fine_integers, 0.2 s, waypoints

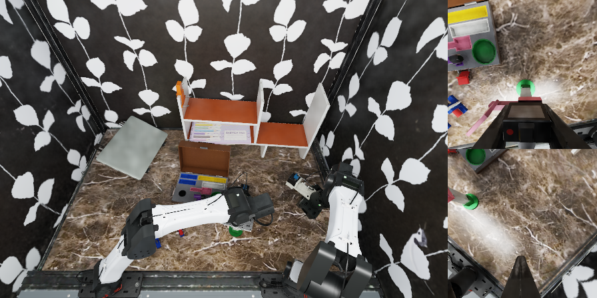R 228 -343 153, 29 30 -91, 71 -70 0, 0. L 194 -124 106, 34 -4 -94, -25 -97 -4, 51. Camera -131 -64 882, 65 -1 -76, 0 -100 2
22759,-34313,15308,-26949,-11229,-5884,0,19414,-12367,10592,30678,-3949,5388,5076

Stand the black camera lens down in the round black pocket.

22756,-34287,15311,-26940,-11234,-5891,0,19414,-12456,10753,30603,-3918,5386,919
